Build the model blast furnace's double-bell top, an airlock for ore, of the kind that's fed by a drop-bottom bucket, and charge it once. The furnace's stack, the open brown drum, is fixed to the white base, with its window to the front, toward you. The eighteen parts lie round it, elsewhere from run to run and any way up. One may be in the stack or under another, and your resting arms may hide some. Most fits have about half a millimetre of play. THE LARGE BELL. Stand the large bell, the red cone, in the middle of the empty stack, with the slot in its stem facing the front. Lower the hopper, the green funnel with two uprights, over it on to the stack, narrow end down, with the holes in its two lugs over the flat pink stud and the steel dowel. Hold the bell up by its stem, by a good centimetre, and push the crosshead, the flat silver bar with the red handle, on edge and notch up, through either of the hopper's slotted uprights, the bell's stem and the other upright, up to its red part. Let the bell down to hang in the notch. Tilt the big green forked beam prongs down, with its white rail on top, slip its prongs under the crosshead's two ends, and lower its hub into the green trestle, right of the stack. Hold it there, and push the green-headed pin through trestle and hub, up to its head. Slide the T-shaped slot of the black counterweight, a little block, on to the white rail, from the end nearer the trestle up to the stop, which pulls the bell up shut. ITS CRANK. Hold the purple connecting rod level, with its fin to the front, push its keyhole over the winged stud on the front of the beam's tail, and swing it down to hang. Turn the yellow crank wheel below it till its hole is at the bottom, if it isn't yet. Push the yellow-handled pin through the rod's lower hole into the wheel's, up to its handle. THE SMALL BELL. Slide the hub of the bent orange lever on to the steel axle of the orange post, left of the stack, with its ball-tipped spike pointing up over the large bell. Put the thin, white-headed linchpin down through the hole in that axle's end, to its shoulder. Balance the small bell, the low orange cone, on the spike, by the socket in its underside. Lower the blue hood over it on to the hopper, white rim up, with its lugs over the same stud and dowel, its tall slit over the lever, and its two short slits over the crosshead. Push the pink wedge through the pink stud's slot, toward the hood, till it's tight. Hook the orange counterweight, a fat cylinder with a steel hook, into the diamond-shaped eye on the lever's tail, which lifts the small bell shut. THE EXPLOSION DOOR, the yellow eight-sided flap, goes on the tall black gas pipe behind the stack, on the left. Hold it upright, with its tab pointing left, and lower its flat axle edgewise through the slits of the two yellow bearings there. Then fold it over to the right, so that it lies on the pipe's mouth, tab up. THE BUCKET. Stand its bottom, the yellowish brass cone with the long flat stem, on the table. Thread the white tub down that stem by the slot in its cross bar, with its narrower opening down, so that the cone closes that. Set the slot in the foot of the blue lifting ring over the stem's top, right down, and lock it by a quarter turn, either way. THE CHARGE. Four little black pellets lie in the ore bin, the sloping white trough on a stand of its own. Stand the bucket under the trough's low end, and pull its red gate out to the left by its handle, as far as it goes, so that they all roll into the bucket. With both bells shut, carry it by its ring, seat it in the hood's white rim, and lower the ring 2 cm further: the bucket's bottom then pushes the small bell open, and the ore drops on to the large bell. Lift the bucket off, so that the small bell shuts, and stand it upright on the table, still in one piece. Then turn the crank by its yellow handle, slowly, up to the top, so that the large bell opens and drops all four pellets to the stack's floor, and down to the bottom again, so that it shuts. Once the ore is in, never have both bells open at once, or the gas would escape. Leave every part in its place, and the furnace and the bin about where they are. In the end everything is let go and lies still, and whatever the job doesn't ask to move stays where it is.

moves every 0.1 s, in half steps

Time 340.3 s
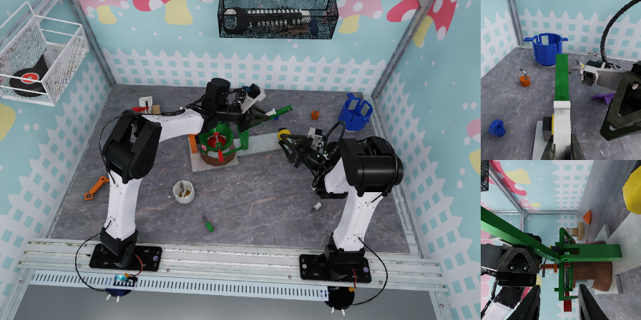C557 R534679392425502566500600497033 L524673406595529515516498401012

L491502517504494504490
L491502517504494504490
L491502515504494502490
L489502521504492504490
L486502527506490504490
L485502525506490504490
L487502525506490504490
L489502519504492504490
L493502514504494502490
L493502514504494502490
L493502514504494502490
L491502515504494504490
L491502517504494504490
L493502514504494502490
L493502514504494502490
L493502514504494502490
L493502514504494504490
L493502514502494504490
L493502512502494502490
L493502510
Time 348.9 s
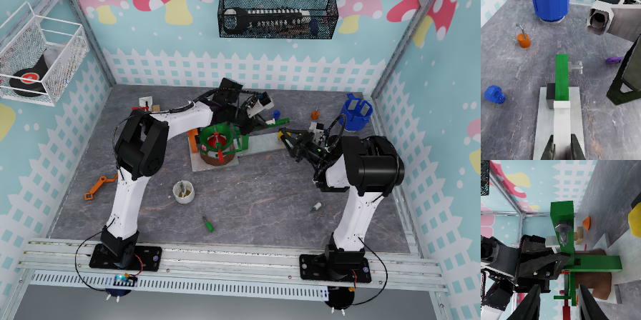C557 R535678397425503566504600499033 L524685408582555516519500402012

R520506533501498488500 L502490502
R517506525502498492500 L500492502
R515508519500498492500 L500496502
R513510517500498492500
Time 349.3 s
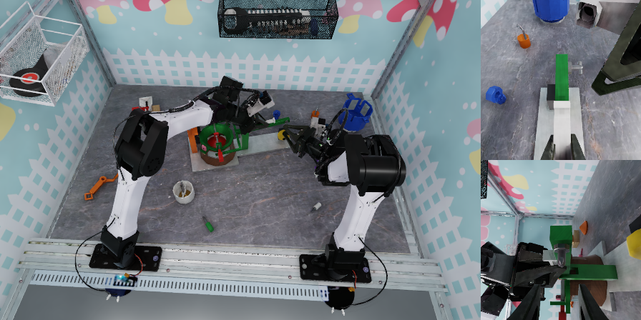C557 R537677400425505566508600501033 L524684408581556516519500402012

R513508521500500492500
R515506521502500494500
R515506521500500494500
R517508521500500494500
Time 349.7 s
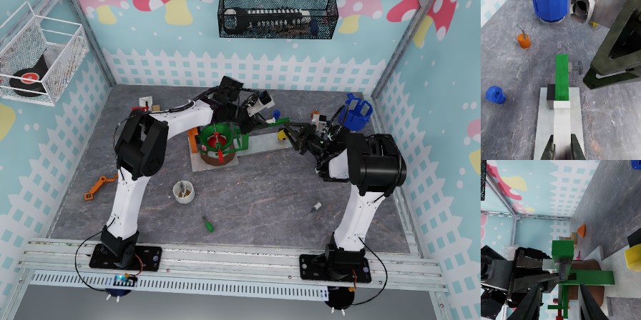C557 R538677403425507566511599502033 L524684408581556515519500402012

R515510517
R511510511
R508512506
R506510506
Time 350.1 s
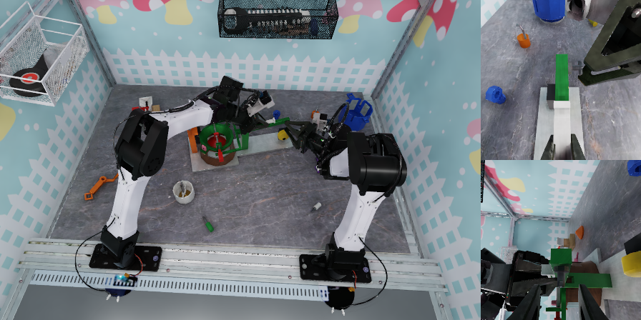C557 R539677404426508566512599501033 L524685408581556515519499402012

R506508506
R506508506
R508506506
R506506506
R506506506
R508506506
R508506506
R506506506
R506506506
R508506506
R506506506
R506506506
R506506506
R508506506
R508506506
R506506506
R506504506
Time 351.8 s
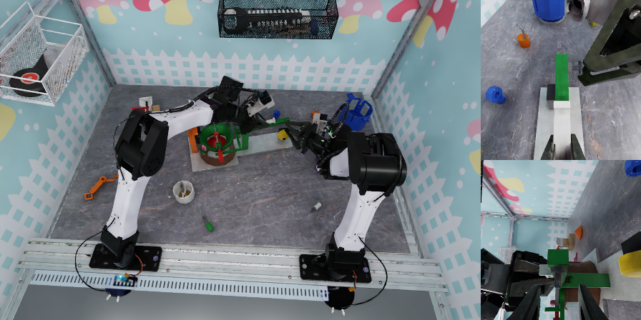C557 R539678404426508566512599501033 L524685408581556515519500402012

R504504506
R504502506
R506504506
R508506508500498498500
R508506508
R508506506
R504504502
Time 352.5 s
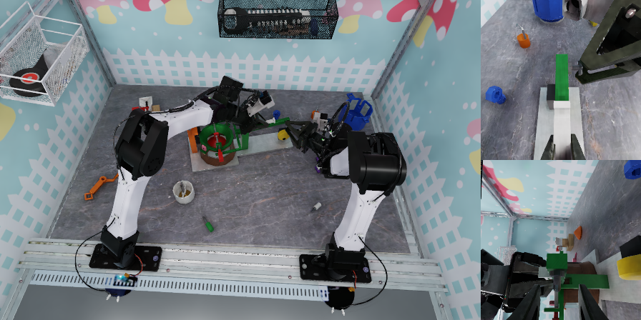C557 R540678405425508566512599501033 L524685408581556515519500402012

R502502500
hold
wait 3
R494500506
R487498515
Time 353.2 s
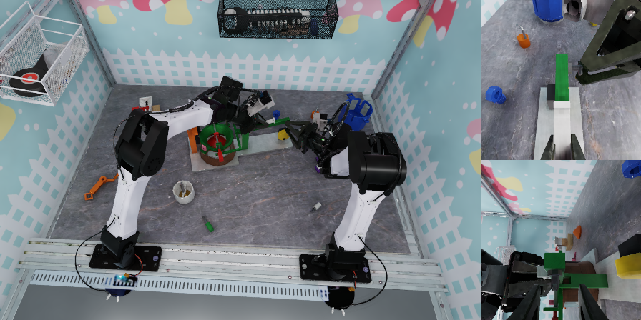C557 R539678405425509566513599501033 L524685408581556515519500402012

R483498521
R481500521
R479506517498500502500
R481506517
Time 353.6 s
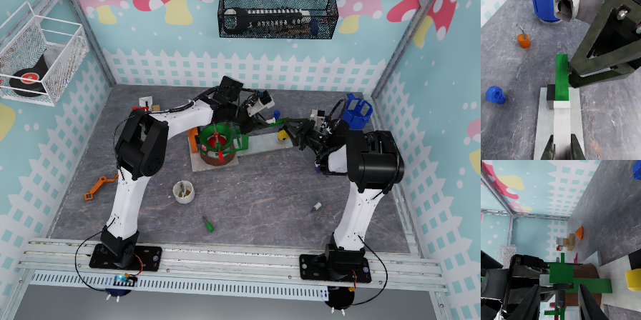C557 R537678407424508564513599502033 L524685408581556515519500402012

R483504519
R483500519
R485500517
R491504513496504502500
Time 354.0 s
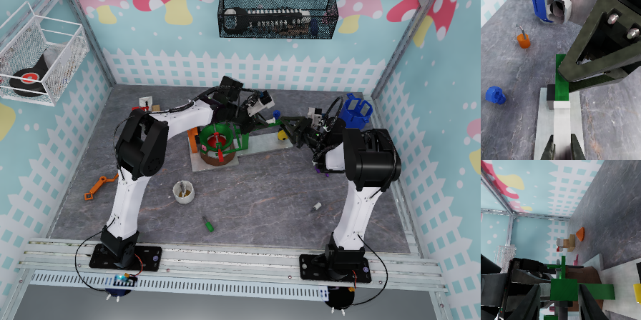C557 R535677409424508564513599503033 L524685408581556515519500402012

R494506508494504502500
R496506506494504502500
R496506506496502502500
R494504504
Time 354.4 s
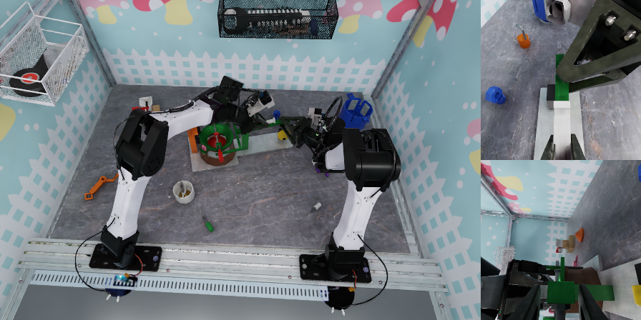C557 R535678410424508565513599502033 L524684408581556515519500402012

R494504504
R494502504
R494502504
R494502504
R494502504
R494502504
R496502504
R498500504
hold
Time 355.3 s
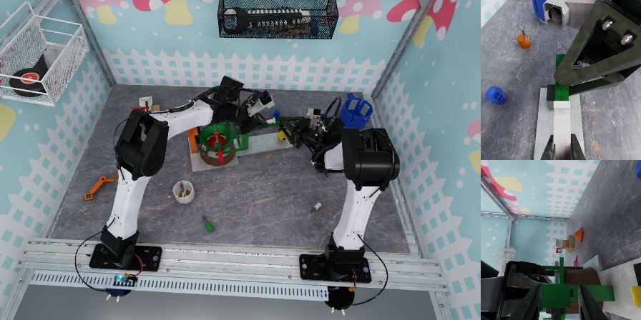C557 R535678410424509565512599501033 L524684408581556515519500402012

hold
hold
R500498502500502502467
R500498502500502502467
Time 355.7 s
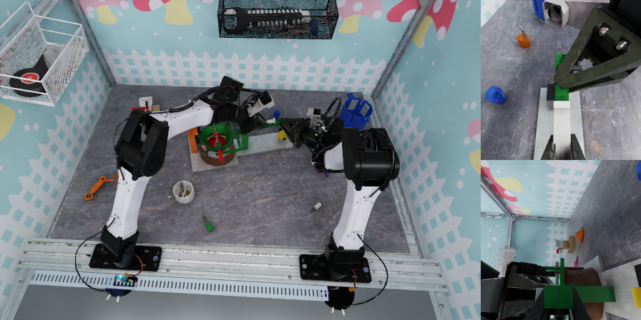C557 R535678410425509565512599501015 L524685408581556515519500402012

R500498500500500500485
R500498500500500500484
R500498500500500500484
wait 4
L502498498500500500528
L500498498500500500528
L500500498500500500523
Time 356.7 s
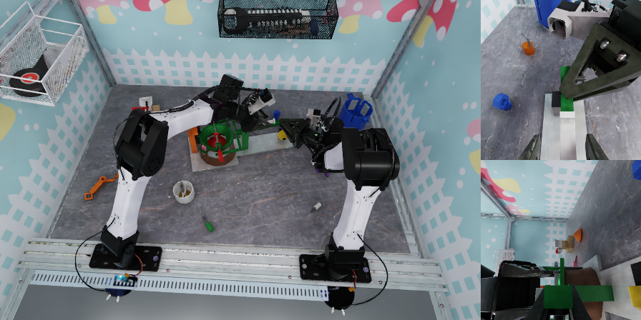C557 R535679410425510565512599499016 L525682410583553518519504402038

R500494500 L493516490492500504500
R500492500 L489526485488500507500
R500492500 L489528485488500509500
R498492500 L489528483486500509500
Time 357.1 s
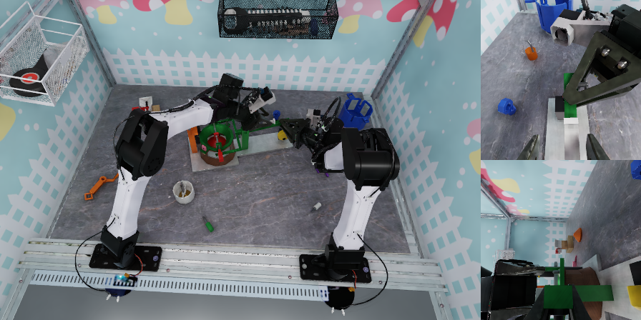C557 R535679410425510565512599499016 L526681411583552519519505402039

R500492500 L489530483486500509500
R500492500 L487530483486498509500
R500492500 L487532483486498509500
R500492500 L487532481486498509500
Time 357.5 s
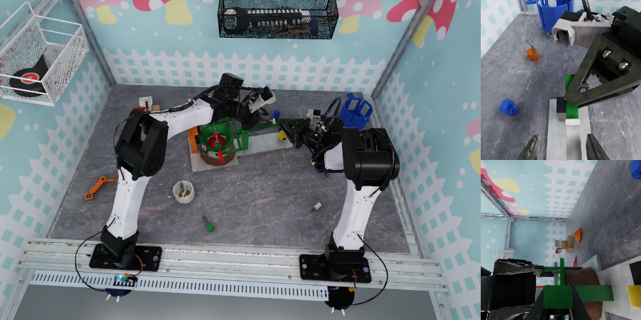C557 R535679410425510565512599499016 L526680411584551519519506402039

R500492500 L487532481484500509500
R500494500 L487534479484500509500
R500494502 L487534479484500509500
R500494502 L487534479484500509500
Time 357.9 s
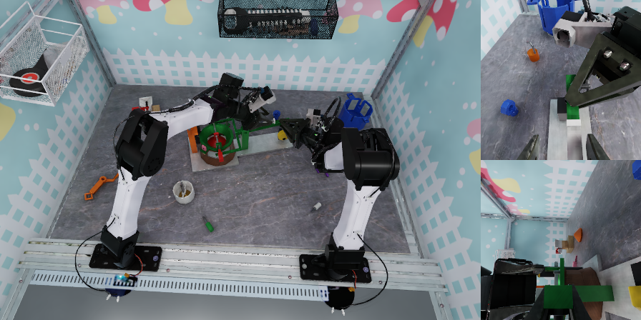C557 R535679410425509565512599500016 L526680411584551520519506402039

R500494502 L487534479484500509500
R500494502 L487534479484500509500
R500496502 L487534479484500509500
R500496500 L487534479484500509500
R500496500 L487532481484500509500
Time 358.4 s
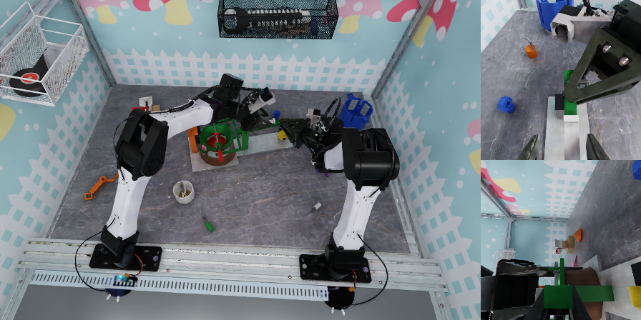C557 R535679410425509565512599500016 L525682410583553518519504402039

R500496502 L489524485488500507500
R500496500 L495512490492500502500
R500496500 L498506492
R500496500 L498506494
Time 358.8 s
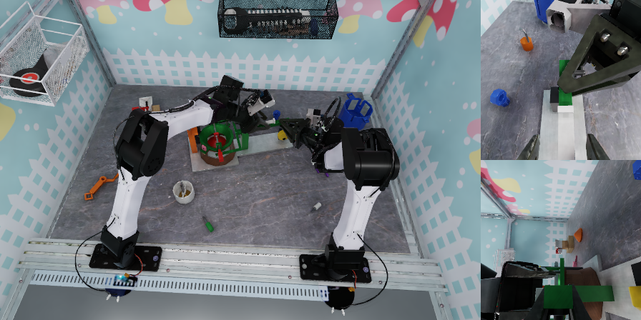C557 R535679410425509565512599500016 L524684409581555517519502402039

R500496500 L498506494
R500496500 L500502496
R500496500 L500502496
L500502496
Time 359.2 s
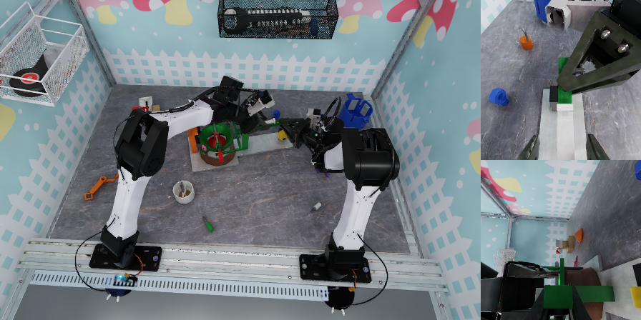C557 R535678410425509565512599501016 L524684409581556517519502402039

L500502496
L500502496
L500502496
L500502496
L500500496
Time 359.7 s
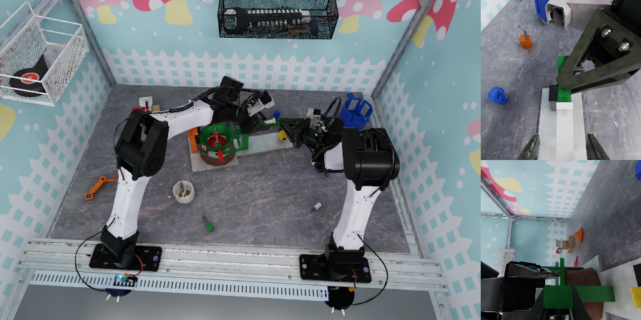C557 R535678410425509565512599501016 L524685409581556516519501402039

hold
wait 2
L480480495
L459462490
L445442479500498500500
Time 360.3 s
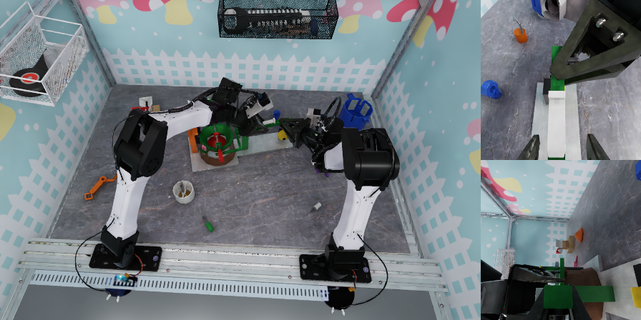C557 R535678410425509565512599501016 L521685407581557514519497402039

L433418478502494500500
L442422463498482500500
L455444446492472504500
L462472438482460509500
